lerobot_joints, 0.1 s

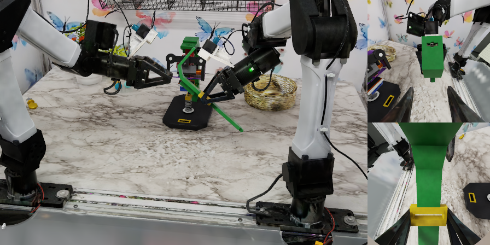R joints 17 97 68 -57 -55 -64, 243 -74 159, -23 81 -55, 96 8 -28, 60. L joints -26 82 38 24 60 3, 254 24 202, 5 -98 -18, -97 -9 24, 58. Camera -722 -154 617, 87 12 -48, 14 -99 0
{"right_j1.pos": 17.2, "right_j2.pos": 96.7, "right_j3.pos": 68.3, "right_j4.pos": -57.1, "right_j5.pos": -55.5, "right_j6.pos": -63.7, "right_grip.pos": 65, "left_j1.pos": -25.8, "left_j2.pos": 82.2, "left_j3.pos": 38.5, "left_j4.pos": 24.1, "left_j5.pos": 59.9, "left_j6.pos": 2.8, "left_grip.pos": 62}

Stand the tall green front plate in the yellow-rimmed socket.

{"right_j1.pos": 17.2, "right_j2.pos": 96.7, "right_j3.pos": 68.3, "right_j4.pos": -57.1, "right_j5.pos": -55.5, "right_j6.pos": -63.7, "right_grip.pos": 53, "left_j1.pos": -26.3, "left_j2.pos": 82.4, "left_j3.pos": 36.8, "left_j4.pos": 24.6, "left_j5.pos": 60.9, "left_j6.pos": 2.2, "left_grip.pos": 63}
